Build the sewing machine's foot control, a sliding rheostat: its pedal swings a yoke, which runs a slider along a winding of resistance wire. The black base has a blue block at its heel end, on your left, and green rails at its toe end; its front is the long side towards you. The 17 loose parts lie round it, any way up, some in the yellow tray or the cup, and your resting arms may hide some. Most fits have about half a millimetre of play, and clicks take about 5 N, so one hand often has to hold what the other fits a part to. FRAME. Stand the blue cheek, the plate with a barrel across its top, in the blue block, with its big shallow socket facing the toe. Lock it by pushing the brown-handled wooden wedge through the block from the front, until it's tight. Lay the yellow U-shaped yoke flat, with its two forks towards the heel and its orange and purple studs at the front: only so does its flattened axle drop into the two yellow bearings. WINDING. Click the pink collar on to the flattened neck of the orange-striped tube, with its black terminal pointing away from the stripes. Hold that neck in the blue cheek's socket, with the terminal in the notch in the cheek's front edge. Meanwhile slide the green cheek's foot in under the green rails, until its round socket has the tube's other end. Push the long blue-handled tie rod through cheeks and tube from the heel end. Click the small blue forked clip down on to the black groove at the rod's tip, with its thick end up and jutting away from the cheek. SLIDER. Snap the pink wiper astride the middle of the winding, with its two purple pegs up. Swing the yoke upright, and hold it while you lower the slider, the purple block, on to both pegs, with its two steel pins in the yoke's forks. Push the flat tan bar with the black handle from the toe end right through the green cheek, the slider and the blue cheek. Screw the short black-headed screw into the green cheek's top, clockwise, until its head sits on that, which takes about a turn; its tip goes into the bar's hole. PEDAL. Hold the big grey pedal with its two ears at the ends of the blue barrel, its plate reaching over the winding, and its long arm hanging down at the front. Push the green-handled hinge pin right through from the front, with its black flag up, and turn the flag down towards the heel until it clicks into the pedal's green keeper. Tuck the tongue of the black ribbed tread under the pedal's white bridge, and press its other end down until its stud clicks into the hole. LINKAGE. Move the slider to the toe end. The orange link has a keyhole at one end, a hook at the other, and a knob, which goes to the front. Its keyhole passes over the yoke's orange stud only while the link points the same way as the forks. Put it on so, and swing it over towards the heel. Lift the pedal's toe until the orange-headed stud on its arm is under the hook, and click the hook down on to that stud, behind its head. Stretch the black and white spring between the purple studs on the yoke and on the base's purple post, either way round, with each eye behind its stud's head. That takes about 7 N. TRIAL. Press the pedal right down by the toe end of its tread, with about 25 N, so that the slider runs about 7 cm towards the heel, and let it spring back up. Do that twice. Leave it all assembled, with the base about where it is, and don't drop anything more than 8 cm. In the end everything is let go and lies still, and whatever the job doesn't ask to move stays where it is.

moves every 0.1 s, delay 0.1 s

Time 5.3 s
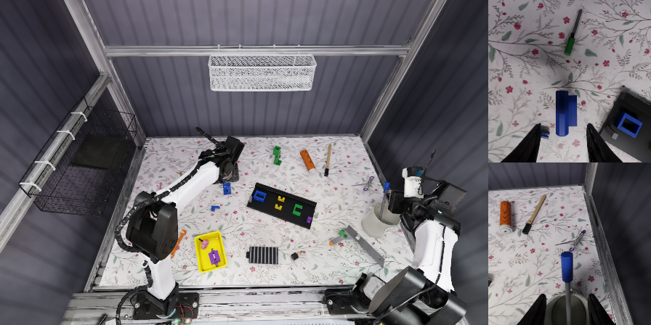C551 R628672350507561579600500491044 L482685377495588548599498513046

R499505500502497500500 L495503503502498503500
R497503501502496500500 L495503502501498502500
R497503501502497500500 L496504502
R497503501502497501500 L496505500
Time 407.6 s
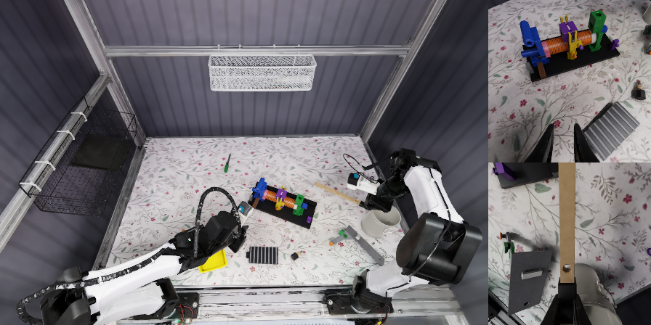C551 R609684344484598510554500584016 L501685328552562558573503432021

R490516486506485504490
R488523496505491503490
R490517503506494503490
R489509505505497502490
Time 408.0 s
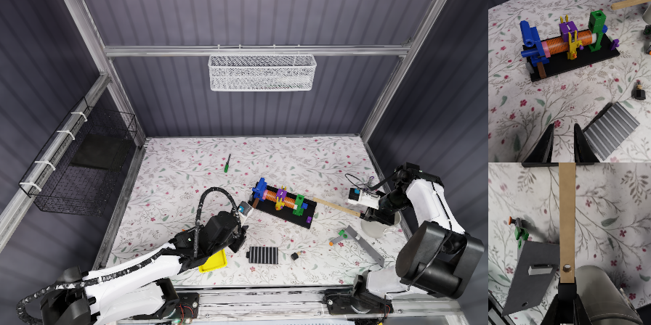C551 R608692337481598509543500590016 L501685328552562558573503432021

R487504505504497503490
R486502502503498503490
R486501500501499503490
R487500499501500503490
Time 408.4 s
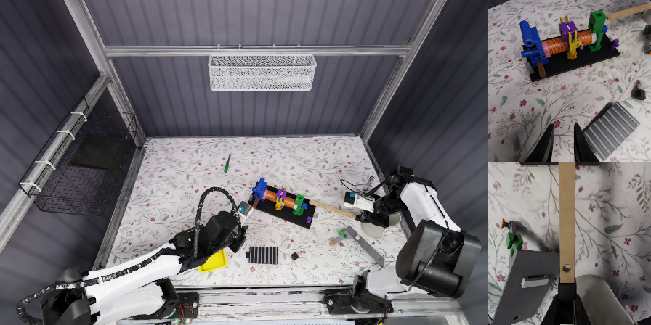C551 R606696338481598510540498592016 L501685328552562558573503432021

R488500499500501504490
R489500498500501504490
R488500498500501504490
R488499498500501504490
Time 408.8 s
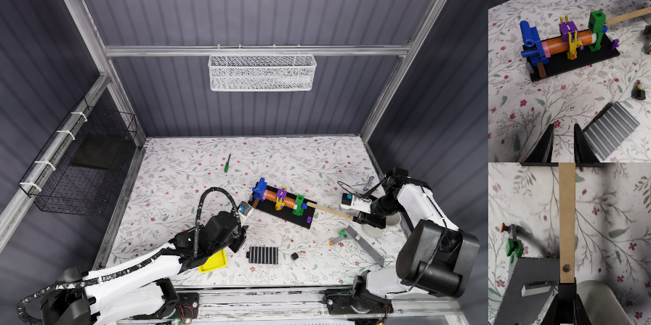C551 R604698338480598510539499592016 L501685328552562558573503432021

R490497498500501504490
R492496498500501503490
R493495498
R493495498
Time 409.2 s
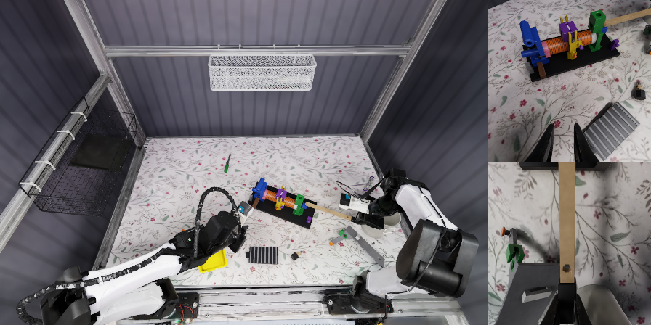C551 R603699338479597510540499592016 L501685328552562558573503432021

R494495497
R495495497
R495496497
R496496498
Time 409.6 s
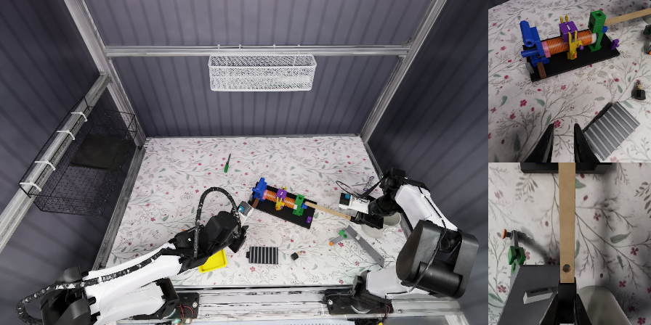C551 R603698338479597510540499592016 L501685328552562558573503432021

R497498498
hold
hold
hold
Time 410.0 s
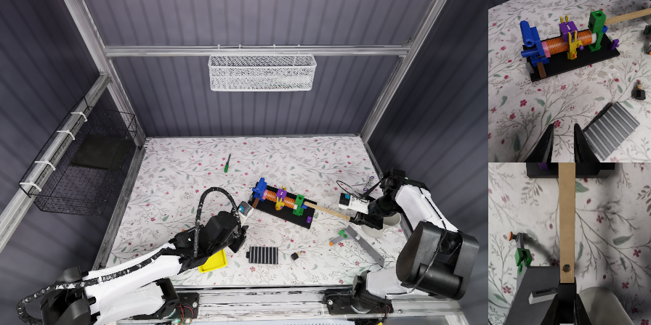C551 R602698337477597510540500592016 L501685328552562558573503432021

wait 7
R499500502
R496501503501500501490
R497501503
R498501503
R500501503
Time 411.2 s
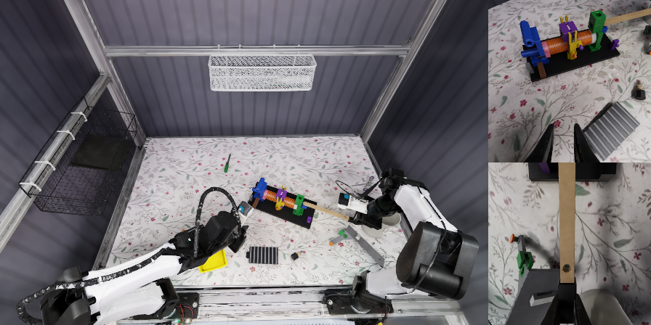C551 R601698337476597510540501592016 L501685328552562558573503432021

R500501502
R498501503
R497501504
R495501505
R495501505
R493501506
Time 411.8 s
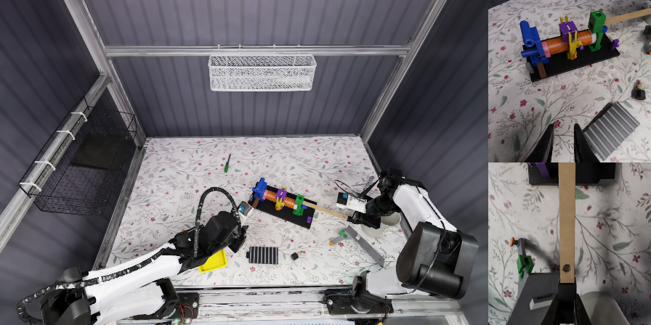C551 R599698338476597510540500592016 L501685328552562558573503432021

R492501506
R493500506
R493500505501500502490
R493500505
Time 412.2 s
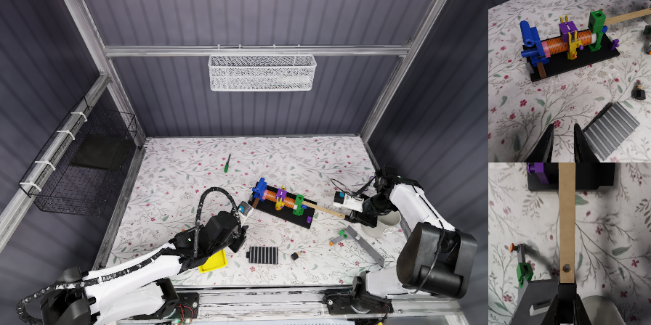C551 R597698339477597510540500592016 L501685328552562558573503432021

R492500505
R493500505
R495500504
R499501503
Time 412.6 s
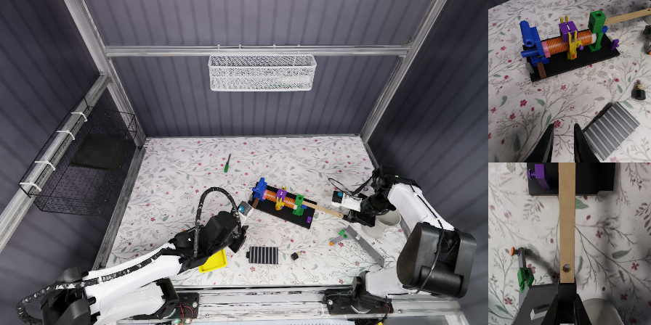C551 R596698340477597510540500592016 L501685328552562558573503432021

R501501501500500500490
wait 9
R495500505502500503509
R489498509504499505500
R483498512504500505500
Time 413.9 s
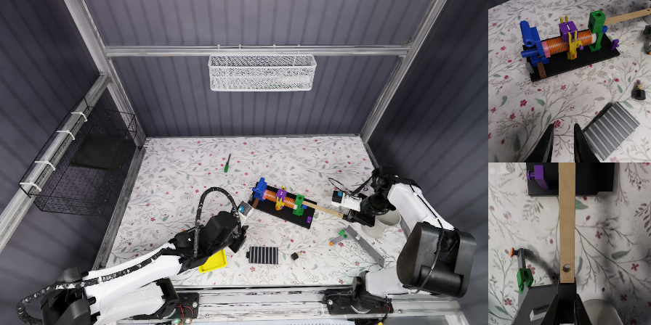C551 R596698340476597510540500592016 L501685328552562558573503432021

R479497514503500504500
R477498513502501504500
R478498513502502503500
R479497513502502502500
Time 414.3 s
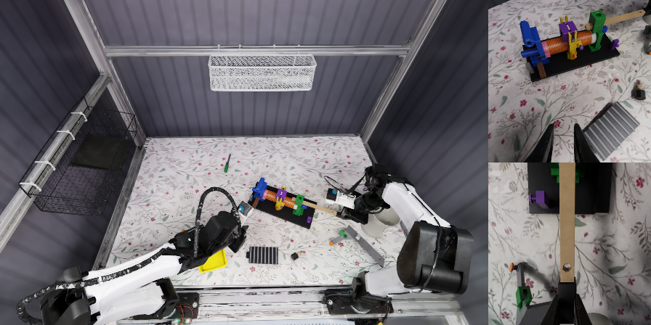C551 R590698343473596512539499592016 L501685328552562558573503432021

R479496513
R480496514
R480496514
R480496514
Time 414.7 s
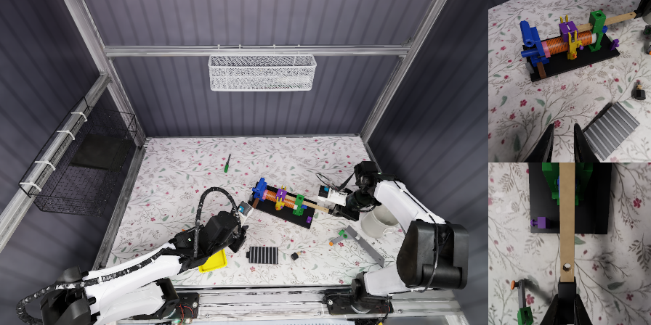C551 R583698346472595513539499592016 L501685328552562558573503432021

R480496514
R481496514
R481497514
R481497514
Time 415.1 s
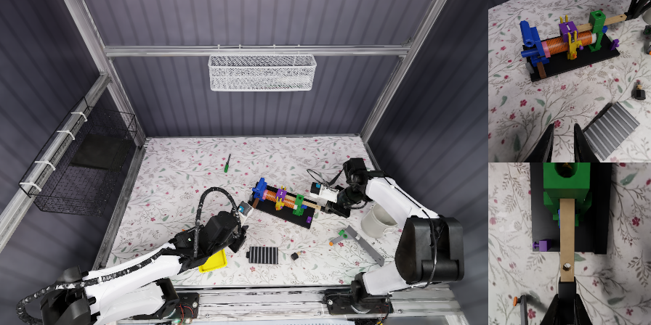C551 R577698349471595512539500592016 L501685328552562558573503432021

R480497514503501499500
R481496514503501499500
R481496514
R480496514
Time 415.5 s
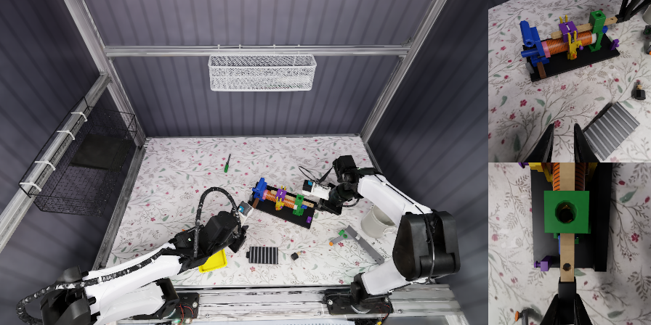C551 R570698351471595512539500592016 L501685328552562558573503432021

R479496515
R478496515503501500500
R479496515503501500500
R485496512503501500500
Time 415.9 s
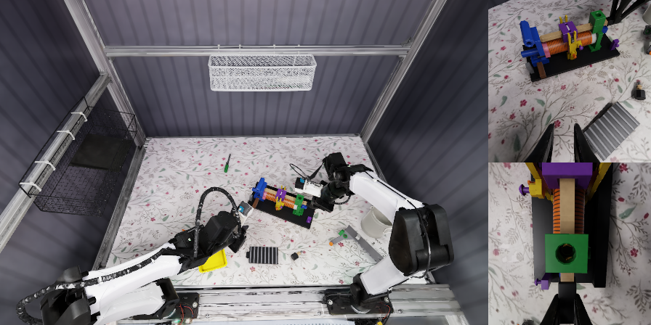C551 R564698354471595512539501592016 L501685328552562558573503432021

R485495512503500500500
R485495512503499500500
R487495511503498499500
R490495509504499500500
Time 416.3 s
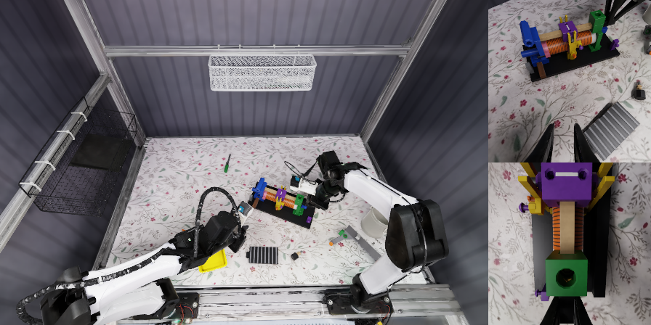C551 R561698355472595511540501592016 L501685328552562558573503432021

R490495509504499501500
R492497507504499500500
R495498506503499499500
R497499505502500499500
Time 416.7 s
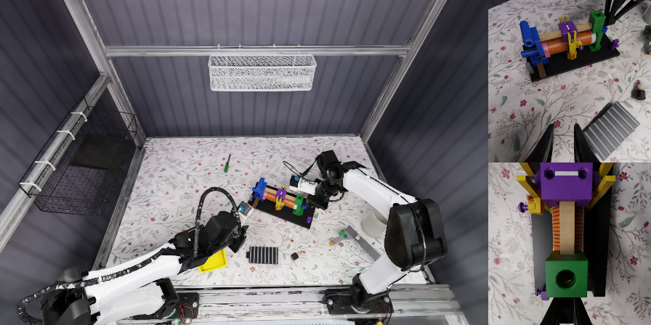C551 R561698355473596511540501592016 L501685328552562558573503432021

R499500503501500498500
R502501502500500497500
R502501501500500497500
R502501502501500497500
R502501502501500497500
R502501501501500497500
R502501502501500497500
R502501501501500497500
R502501501501500497500
R502501501
R502501501
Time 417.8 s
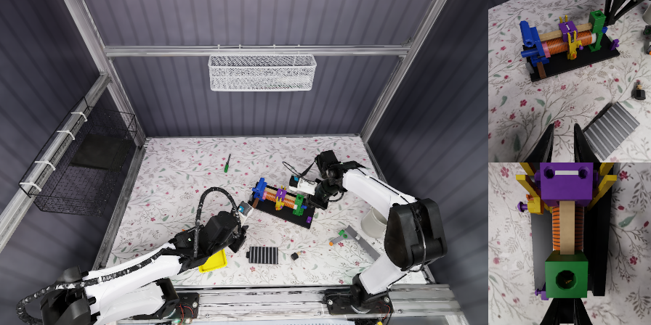C551 R561698355474596511540501592016 L501685328552562558573503432021

R501500501
hold
hold
hold
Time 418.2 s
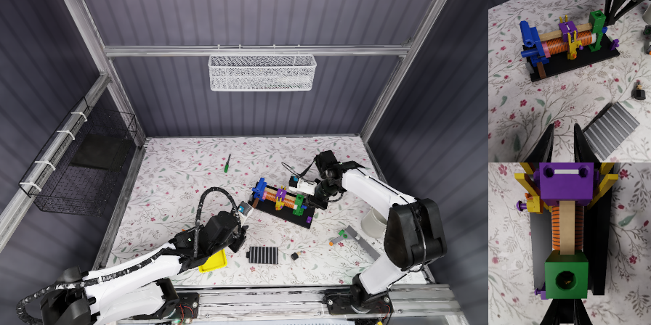C551 R561698355475596511539500592016 L501685328552562558573503432021

hold
R502501499499500499517 L502503501500502499500
R502501497498500499517 L503505502499503498500
R505489493497500499511 L503504502499503498500
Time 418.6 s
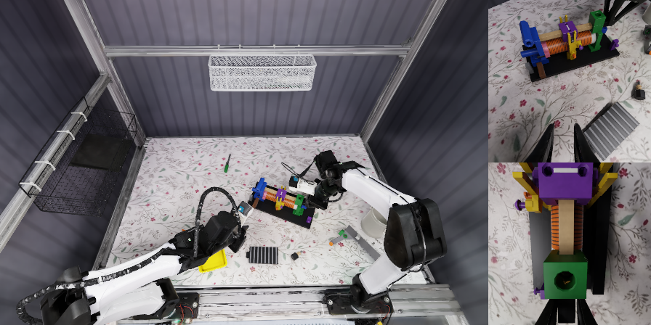C551 R562698355476596511540499592027 L501685328553562558573502432021

R508476490496499500500 L502506501
R505471483498493499500 L501506499
R501470476499487497500 L500507500
R495479466499482495500 L499507500
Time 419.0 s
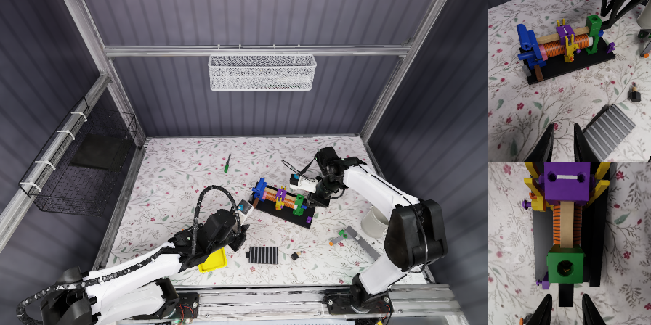C551 R562693354478597510537499593033 L502685328555561557572500430021

R491486463499478494500 L499507500
R488493460499476494500 L499507500
R490498459499476494500 L499506500
R491504457498476493500 L499503500
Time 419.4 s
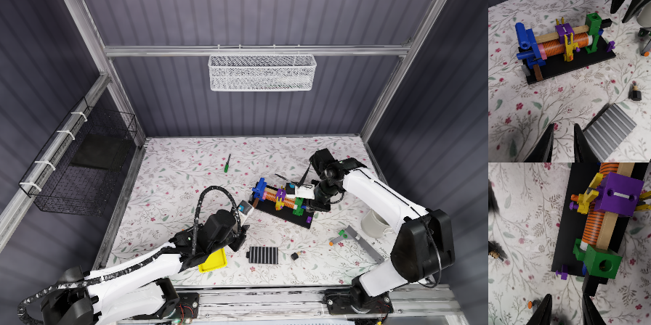C551 R558689346481598507516496599033 L502686328555562556571500430021

R491507457498477493500
R490510459498477493516
R491513460499477493516
R491516462500477493509
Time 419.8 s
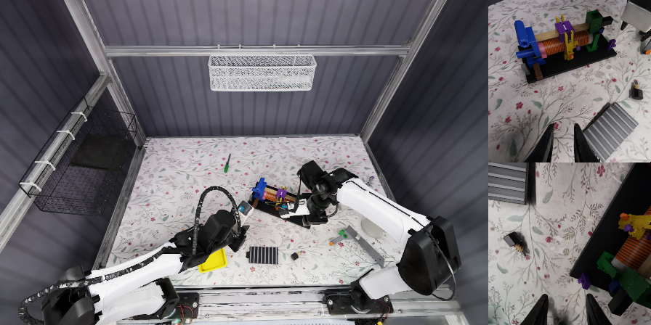C551 R552691334487599503491496599044 L502686328555562556571501430021

R491519463500478493500
R490519467501479494500
R492518471501482496500
R494515477502485497500
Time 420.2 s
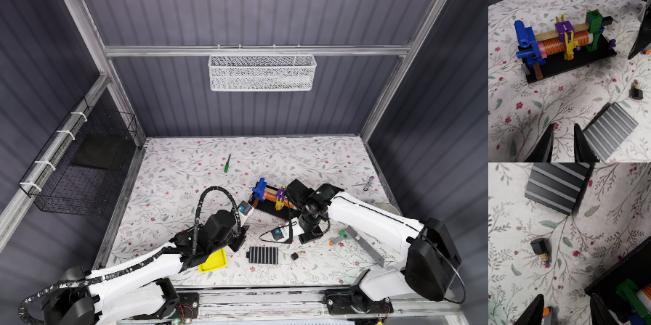C551 R547698323495600501466498594049 L502686328555562556571501430021

R497512481501488498500
R498509484501490498500
R500507485500492498500
R501506486499494498500
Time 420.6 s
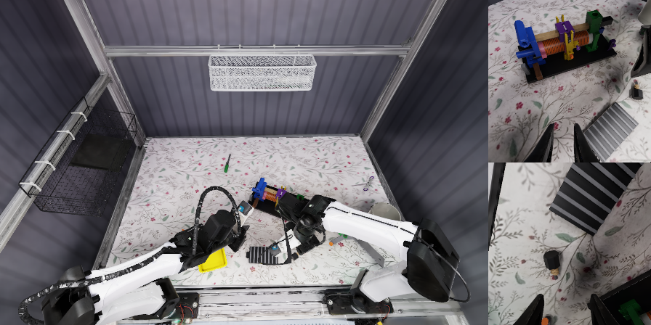C551 R545702317498600502454497589049 L502686328555562556571501430021

R502506487498495498500
R503506488498495498500
R503507487498495498500
R504507487498495498500
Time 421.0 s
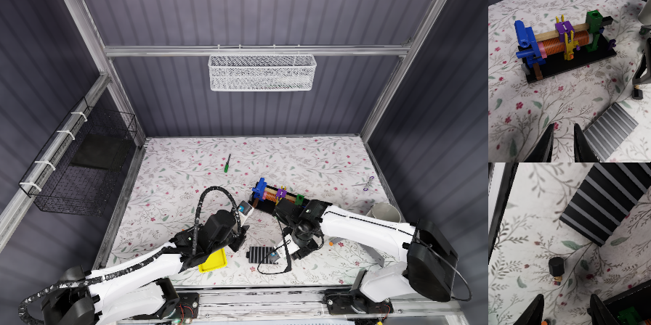C551 R543703315499600503449497586049 L502686328555562556571501430021

R504506488497496498500
R505505491498498498500
R505503493
R506503494
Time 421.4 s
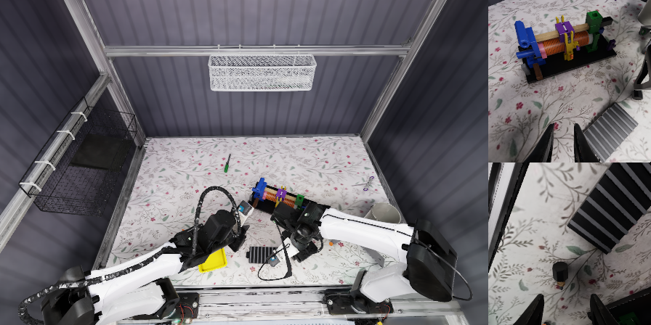C551 R543704313499600503446497584049 L502686328555562556571501430021

R507503494497500499500
R507503494497500499500
R507503494497500499500
R505502494
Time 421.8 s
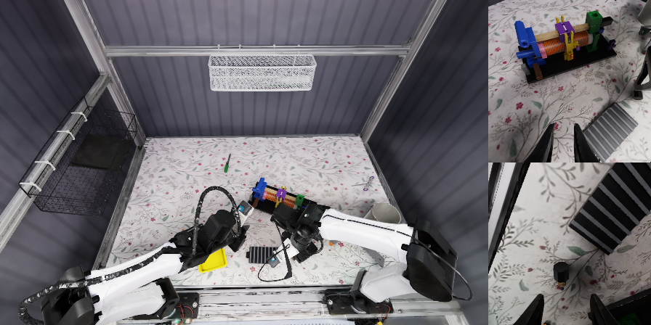C551 R543704313500600502446498584049 L502686328555562556571501430021

R503500495
R502499496
R501499497
R501499498
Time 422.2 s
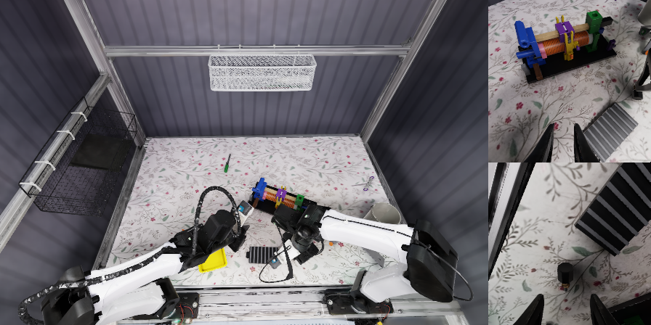C551 R544705312500600501446499584049 L502686328555562556571501430021

hold
hold
hold
hold
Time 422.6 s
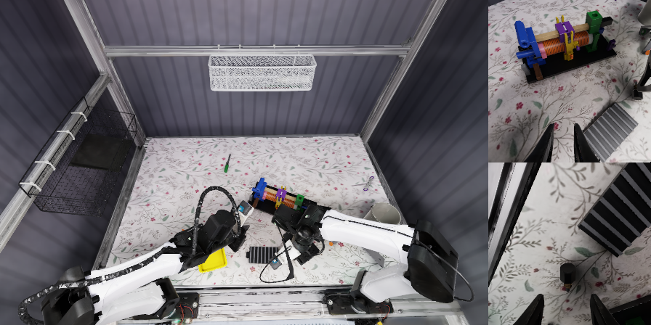C551 R544704311500600500445500584049 L502686328555562556571501430021

hold
R498510503501501501500
R496517505501501502500
R495522507501502503500
R492520508502502504500
R492518507502501503500
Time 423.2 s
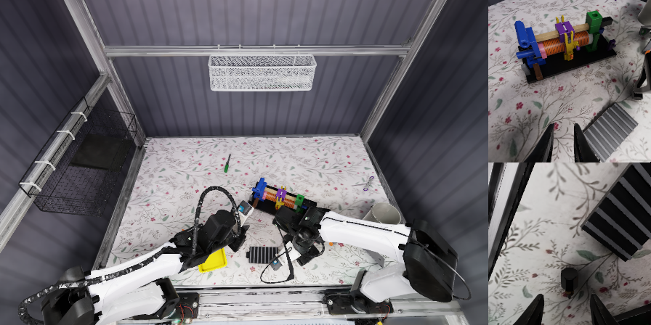C551 R545708311500600500446500584049 L502686328555562556571501430021

R494514504501500502500
R496513502
R498512501500500500500
R499512501499500499500
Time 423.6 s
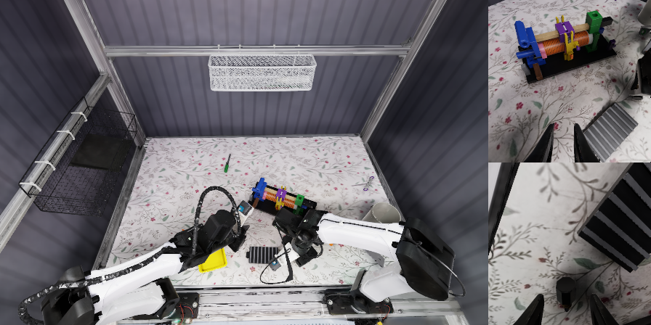C551 R545712311499600501447499585049 L502686328555562556571501430021

R500513500
R500511500
R499508501
R497505502
